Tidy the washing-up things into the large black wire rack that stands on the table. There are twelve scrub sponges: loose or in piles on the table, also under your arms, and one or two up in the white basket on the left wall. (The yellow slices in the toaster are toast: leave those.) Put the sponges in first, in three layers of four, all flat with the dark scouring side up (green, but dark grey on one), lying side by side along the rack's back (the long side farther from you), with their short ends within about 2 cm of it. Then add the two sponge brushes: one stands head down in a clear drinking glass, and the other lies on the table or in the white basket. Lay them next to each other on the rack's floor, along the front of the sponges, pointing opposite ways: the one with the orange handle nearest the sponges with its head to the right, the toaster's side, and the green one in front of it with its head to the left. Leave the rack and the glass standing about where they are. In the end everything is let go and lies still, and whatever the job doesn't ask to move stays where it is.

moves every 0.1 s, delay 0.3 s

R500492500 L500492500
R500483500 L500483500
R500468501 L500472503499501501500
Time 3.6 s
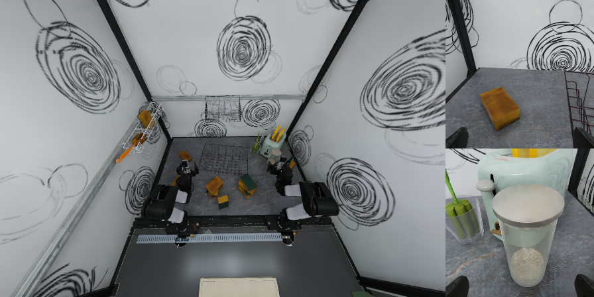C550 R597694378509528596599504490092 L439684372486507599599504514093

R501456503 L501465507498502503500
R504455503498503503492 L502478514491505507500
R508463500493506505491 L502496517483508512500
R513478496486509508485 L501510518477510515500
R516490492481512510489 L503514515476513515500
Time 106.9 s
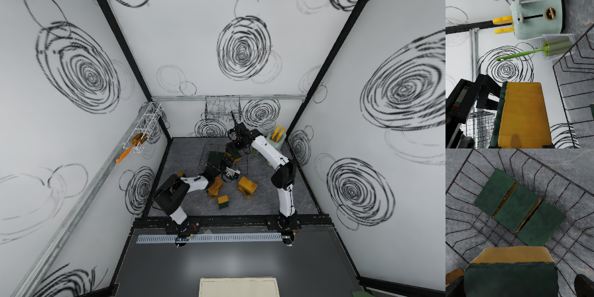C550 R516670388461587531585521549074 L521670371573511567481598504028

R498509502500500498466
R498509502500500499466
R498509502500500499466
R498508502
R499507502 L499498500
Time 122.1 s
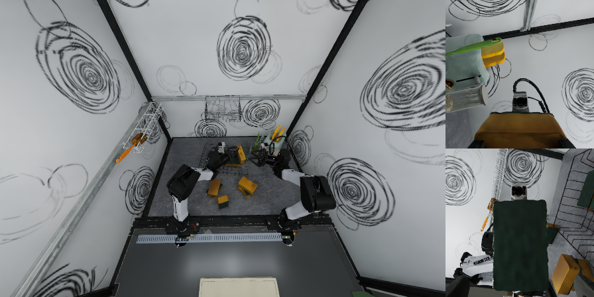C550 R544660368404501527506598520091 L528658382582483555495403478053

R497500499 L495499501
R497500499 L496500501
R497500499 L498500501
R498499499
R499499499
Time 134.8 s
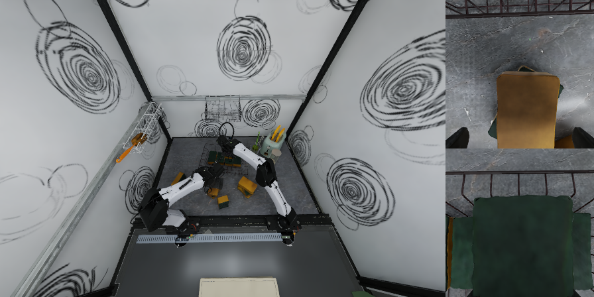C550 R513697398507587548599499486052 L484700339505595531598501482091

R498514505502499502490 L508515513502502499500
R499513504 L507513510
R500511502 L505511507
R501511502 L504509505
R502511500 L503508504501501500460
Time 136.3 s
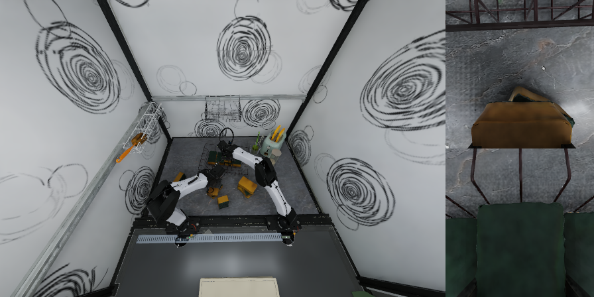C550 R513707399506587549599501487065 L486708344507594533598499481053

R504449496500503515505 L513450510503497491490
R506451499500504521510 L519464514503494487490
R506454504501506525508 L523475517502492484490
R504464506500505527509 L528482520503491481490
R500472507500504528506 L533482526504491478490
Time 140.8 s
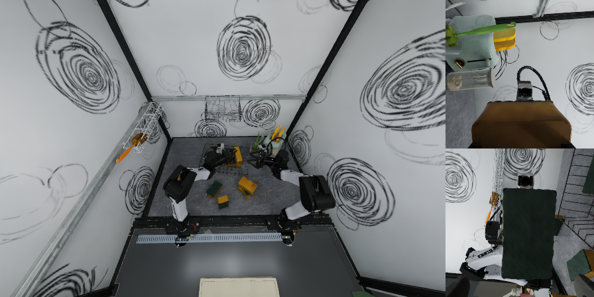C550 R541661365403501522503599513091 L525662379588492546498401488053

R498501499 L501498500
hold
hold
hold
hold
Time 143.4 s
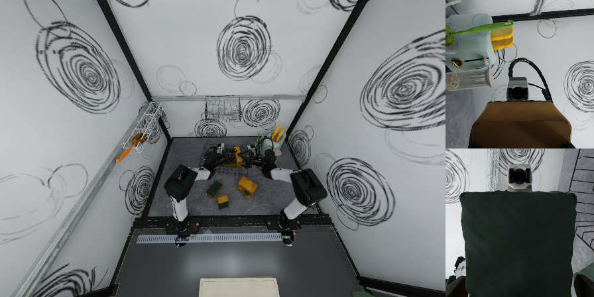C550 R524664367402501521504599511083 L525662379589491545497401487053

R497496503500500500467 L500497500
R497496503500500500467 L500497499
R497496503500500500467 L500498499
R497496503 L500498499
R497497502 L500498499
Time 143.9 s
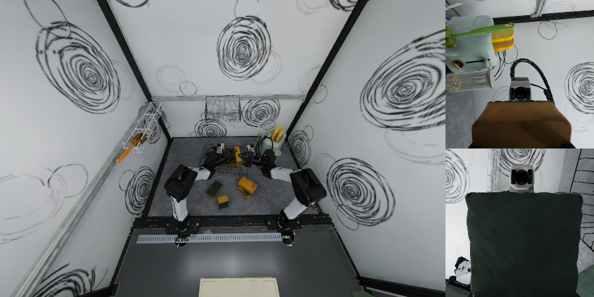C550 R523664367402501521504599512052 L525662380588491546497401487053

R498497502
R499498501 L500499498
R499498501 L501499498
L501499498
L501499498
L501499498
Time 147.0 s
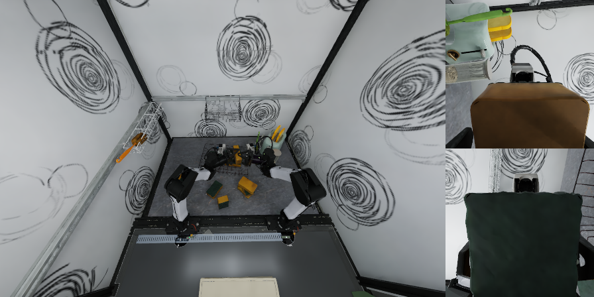C550 R523662368402501521503599512052 L527662376591490540496401486084

R501503498 L492500509499495500500
R501503498 L493499508499496500500
R501502499 L496498505
L498498502
hold
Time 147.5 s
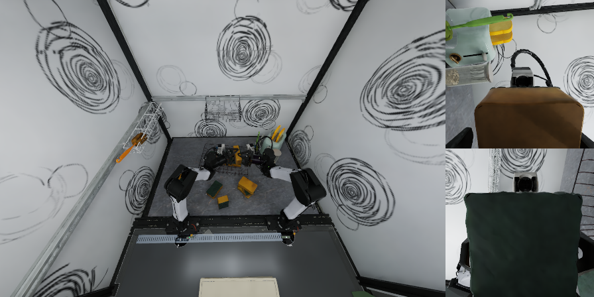C550 R523662368402501521503599511052 L526662377590491543496401486084

hold
L501502500
L501502500
hold
hold
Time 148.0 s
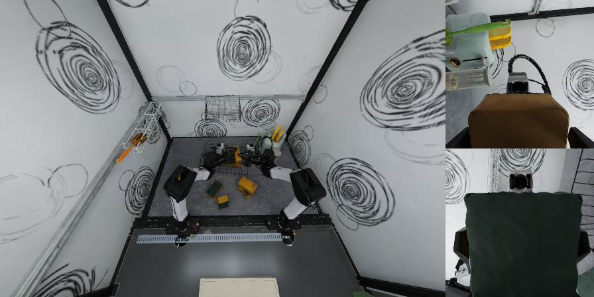C550 R523663368402501521504599512052 L525662378589490545496401486084

hold
R508499498 L493500496
R516500496 L486501492
R516499503499502499490 L477502483501501500500
R512498511498503498490 L472500476503503501500
R504497518498504497490 L483495464506507504500
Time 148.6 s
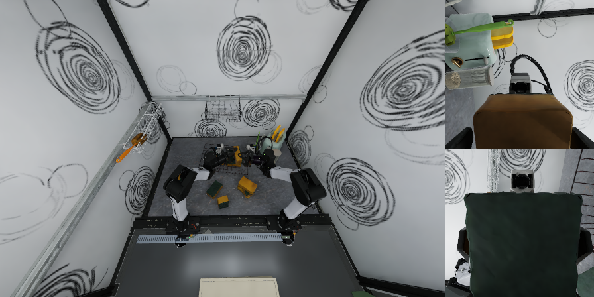C550 R523663368402501521504599511052 L524662378589492545497401487084

R499496523497505496490 L494491456510511507500
R498495525498506496490 L504492456511513508500
R496500531496508494490 L511501455512513513500
R494506536494510492490 L517512454512513517500
R495508530495509494490 L516516464508511515500
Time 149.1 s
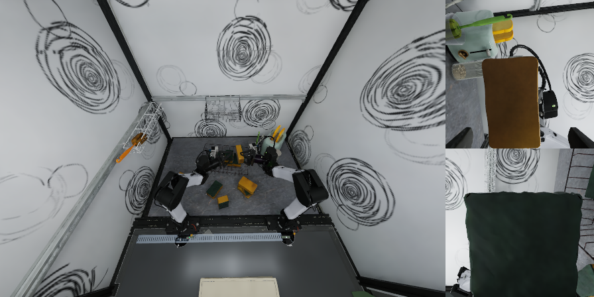C550 R527663371403505524507599509052 L515660369590493543500401483084

R494512530494509492490 L517518467510510516505
R492515529493509491490 L518521470511509518505
R490512533493510489490 L520521467514509521500
R490512533494510488490 L522517465517509521500
R491515530494510487490 L520515470518508521500
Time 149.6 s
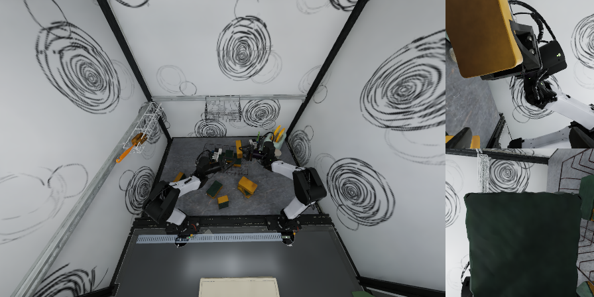C550 R525663382407514534516599503052 L519659354595503530513406467088

R492519529493510486490 L519515475519508521500
R493521525493509485490 L516516477519508522500
R494520523493509485490 L515516477519508522500
R496519520494508484490 L512516476519509522500
R496519518494507484490 L510516475519509521500
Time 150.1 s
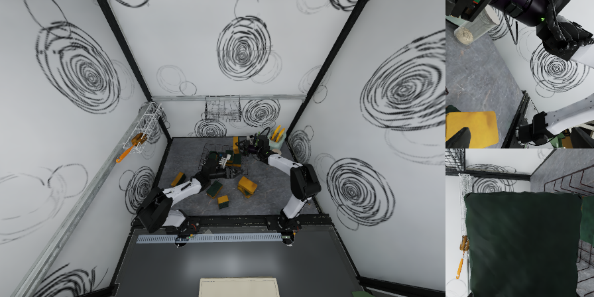C550 R522664392413526542528596497052 L527663342596519521527418449089

R497520516494507484490 L507516476519510521500
R497520513494506483490 L506516476519510521500
R498521511494505483490 L504515477519511521500
R499520509494505483490 L502514477519512521500
R500519507495505483490 L500514478519512520500
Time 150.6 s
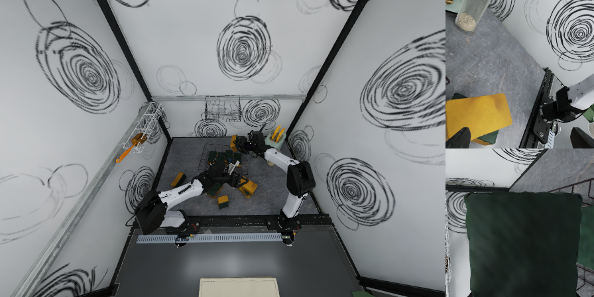C550 R520667398423542547543590490052 L531667332591538516537440429089

R501520505495504482490 L498513478519513520500
R502519504495503482490 L496512478519514520500
R503518504495503482490 L495511478518514520500
R504518502495503482490 L493511479518514519500
R504518500495502482490 L492512479517515519500
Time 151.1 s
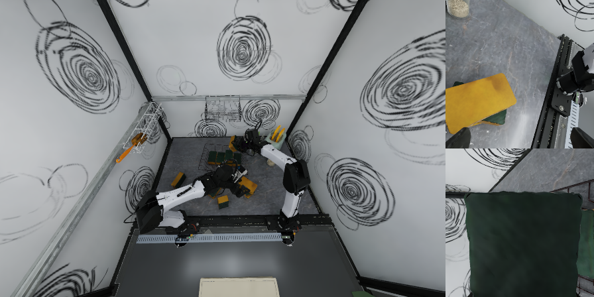C550 R519671401435559548560579484052 L533671322581557512535469412089

R505518498495502482490 L490512480517515520500
R506517497495501481490 L489510481517516519500
R507516497495501481490 L489510482517516519500
R507516496495501481490 L487512483516517520500
R509516494495501481490 L486512484516517520500
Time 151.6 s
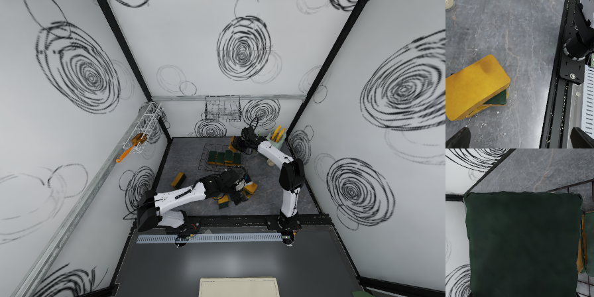C550 R520673401448572547573565481052 L531673314570570511522494403089

R510516493495500481490 L486512484516517521500
R510515493495500481490 L485514485515518521500
R511514493495499481490 L484514485515518522500
R511513491495499481490 L483513487515518522500
R512514490495499481490 L483512487515518521500
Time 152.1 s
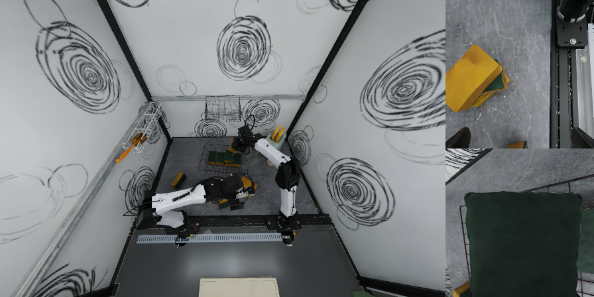C550 R522675399463582544585549480052 L527674307558581513500516401089

R512513490496499481490 L482511489514518521500
R513512490496498480490 L481510490514518521500
R514512490496498480490 L481509490514518522500
R514511491495498480490 L481508490514519522500
R515511490495498480490 L480508491514519522500
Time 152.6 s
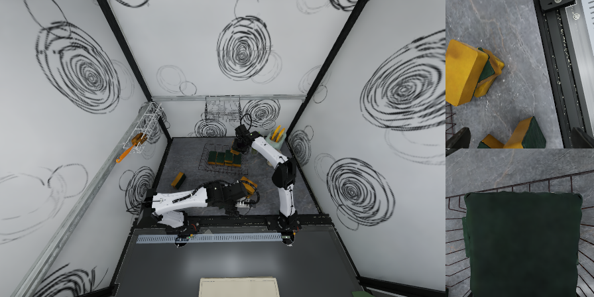C550 R524676396478588541593532482052 L521676301544588517474530408089

R516511490495497480490 L479507493514519522500
R516515490495497481490 L479506494514519522500
R515517492495498482490 L480505495514519522500
R512529499495499486490 L480504495514519523500
R508538505496500489490 L480504496514519523500
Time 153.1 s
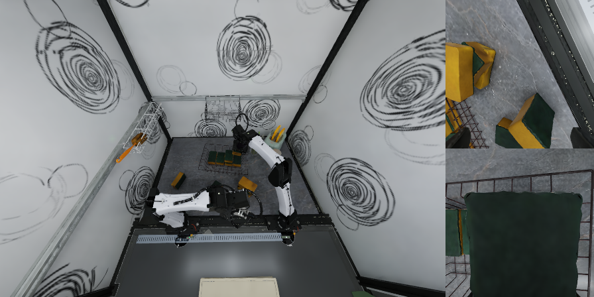C550 R527677393491592538598515485052 L516676298531592523451536421089

R506535506497500492490 L480503497514519523500
R505529506498501494490 L480503498514519523500
R504518505499501496490 L481502498514518523500
R503512505500501497490 L481501499514518524500
R503511503499501497490 L482501499515518524500
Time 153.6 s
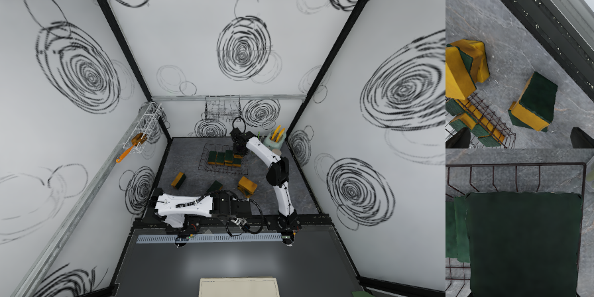C550 R530685392501594534599503488052 L511675295517593533425534443089

R504511502499502496490 L482501500515518525500
R504511501498502496490 L482502501515518525500
R504511501498502496490 L483503501516517525500
R504510501499502497490 L483505502516516526500
R503505500 L484508501517516527500
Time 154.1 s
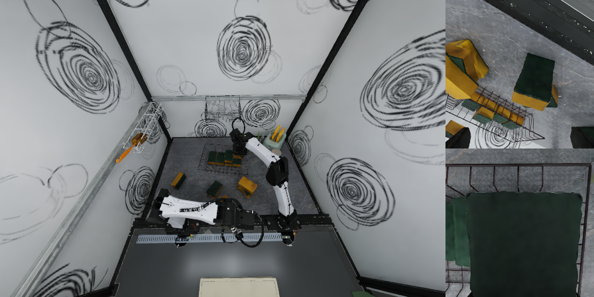C550 R530686393501594535599503489052 L507675293506589545409524466089

R502500500 L487511507514511522500
L489512511511508517500
L489513513509505513500
L492513512507504511500
L494512511506503509500
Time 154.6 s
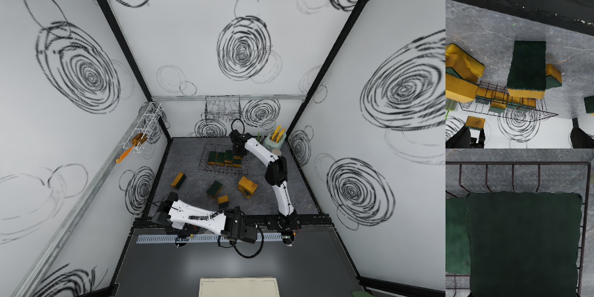C550 R530688394504594534599500488052 L505678292498583556402509483089

L496512511505502508500
L495512510505502508500
L495512509505502508500
L495511508505502508500
L495509506504501508500
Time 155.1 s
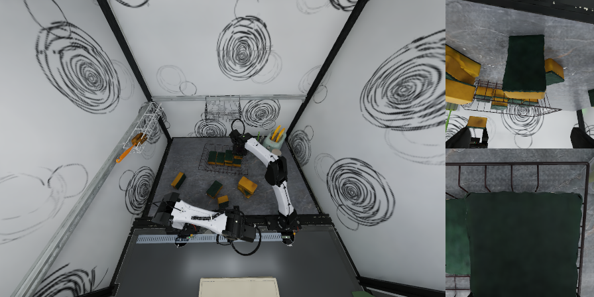C550 R530688394504594534599500487052 L504681296496579561401506487089

L494507505503501507500
L493506505503501508500
L493506505503501508500
L492505504503500508500
L493505503503500507500
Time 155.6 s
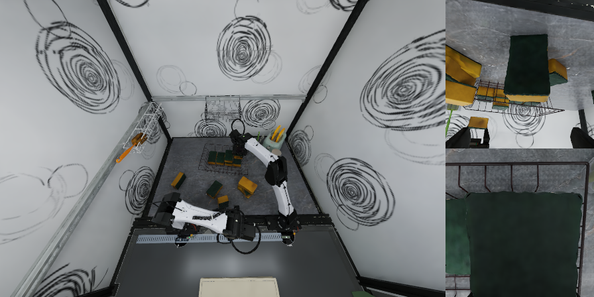C550 R530688394504594534599500487052 L505683297497579561401506488089

L493503503502500506500
L494501502502500504500
L496499501
L497499500
hold
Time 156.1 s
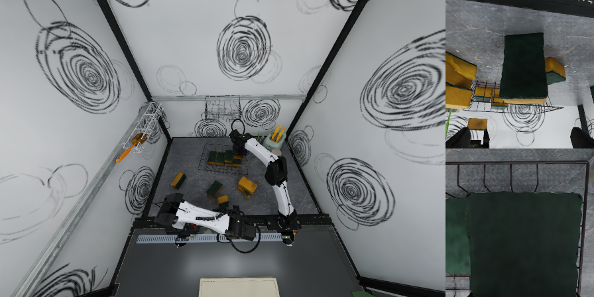C550 R530688394504594534599500487052 L504684297493577563401501488089

hold
hold
hold
hold
R500506502 L501506506499496499500
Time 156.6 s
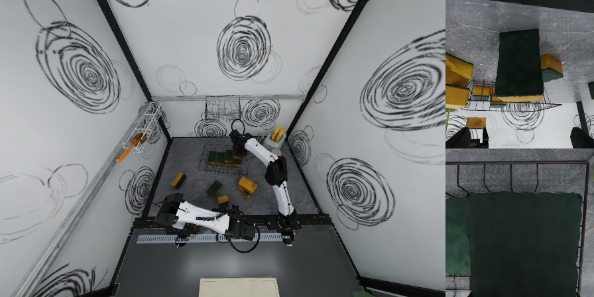C550 R530688394504594534599500487052 L502684298492576564401499488089

R501513503501499500490 L500512513499492500500
R500523505 L499521521499490499500
R498525508503498500490 L500527524499491498500
R496512511505498502490 L503522518499494496500
R495510513507498503490 L506519514499498495500
R495511512506499503490 L508517513499501495500
R497511510505499502490 L507515512500501496500
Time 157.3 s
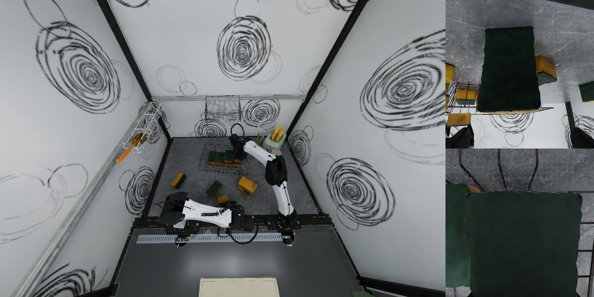C550 R532698392507595530599497487052 L499690304482576563403496478089

R496505511506499502490 L508512512500502496500
R496504511505499502490 L509509510500502495500
R497505509505499502490 L507509509500502496500
R498501508504499501490 L507505507500501496500
R498502507504499501490 L508503506500501496500
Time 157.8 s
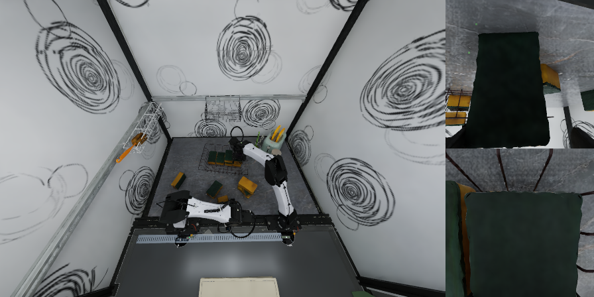C550 R531705393506595532599498488052 L499696309482576563403496476089

R498501508504499501490 L507504506500501496500
R498501507503499501490 L506504506499501497500
R499502507503499500490 L505503505
R498502507503499501490 L506502505500501497500
R499503506 L506502504500501497460
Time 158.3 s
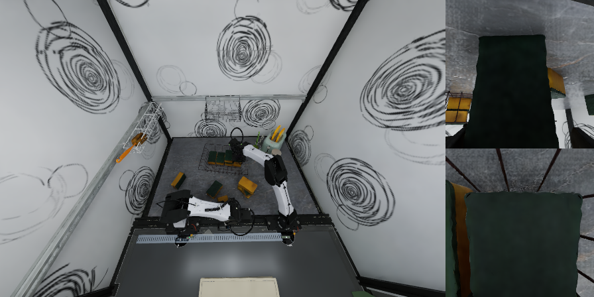C550 R531708393505594533599499488052 L499699311483576563403497477089

R499503506 L505502504500501497460
R499501506 L505501503500501497460
R499500506 L505500503500501497465
R499500506 L505499503500501497465
R500500505 L505499502500501497465
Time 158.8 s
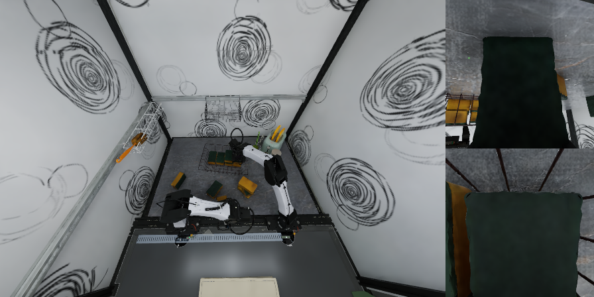C550 R531709393505594533599500488052 L499700312483576563403497477054

R500500505 L505499502
R500500504 L504498501
R500500503 L503498501
R500500502 L502498500
L501498500
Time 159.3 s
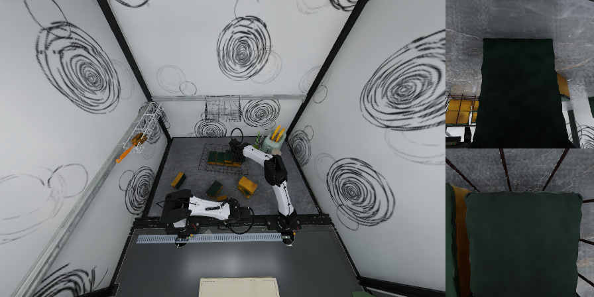C550 R530709394504594535599500488052 L500700312484576563402498478054

hold
hold
R501500500500500499514 L499500500
R501500500500500499514 L499501500
R501499500500500499513
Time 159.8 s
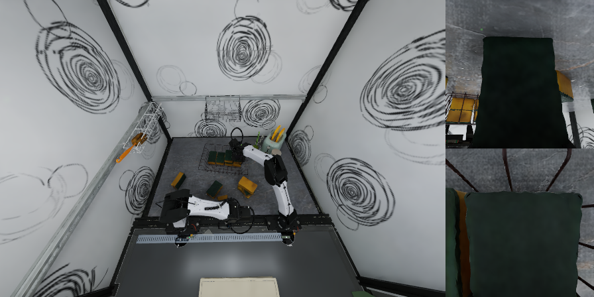C550 R530708395503594535599501489052 L500700312486576563402500478054

R500498500 L499500500
R500490499 L499491499
R500482498 L499483499
R499467496 L499468498
R498455496 L501456498
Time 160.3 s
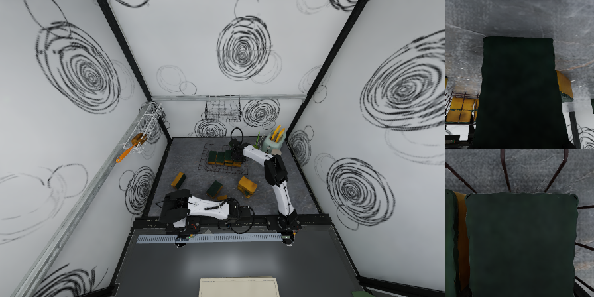C550 R531708395504593536599500489065 L500700312486576563402500478054

R499451488500496500507 L496452501498495497490
R500452480499493500507 L488453503497491495490
R503457472497489499512 L481462507496485491490
R501458469497487499508 L479470507496482488490
R498462467497485500511 L482478507496480486490
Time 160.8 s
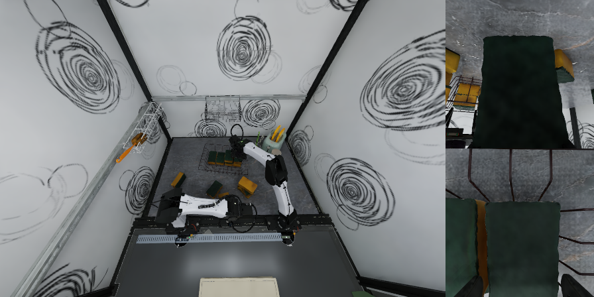C550 R531699394505594535599498490072 L501685313489577562403505476054

R496468464496483500508 L486483507497479484490
R497473462495483500509 L490486507497478482490
R498476462495483500505 L492487508498478481490
R499477463495483500500 L495487508498478480490
R499477463495482500500 L497488509499478479490
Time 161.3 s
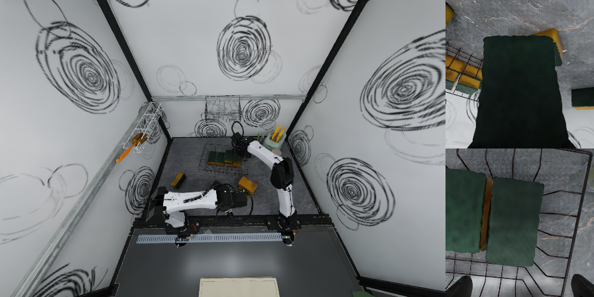C550 R533688387503594534600496503088 L494677318488580558412519456054

R499478463495482500500 L499489509499478478490
R499479462495482501500 L502490510500478478490
R500481462495482501500 L504491511500477477490
R500481462495482501500 L506493512501477477490
R501482462496482501500 L507493513501477476490
